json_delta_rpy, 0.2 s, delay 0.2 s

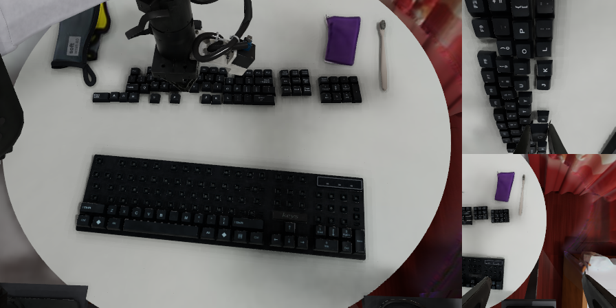R 280 -354 295, 45 2 -89, -1 -100 -3, 92. L 381 85 53, 1 1 -100, -100 1 -1, 16. Camera 26 -13 535, 42 3 -91, 3 -100 -2

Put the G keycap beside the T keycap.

{"left": {"position": {"x": 0.2, "y": -0.1, "z": 0.3}, "rotation": {"roll": 0.2, "pitch": -0.1, "yaw": 0.0}, "grip": 0.14}}
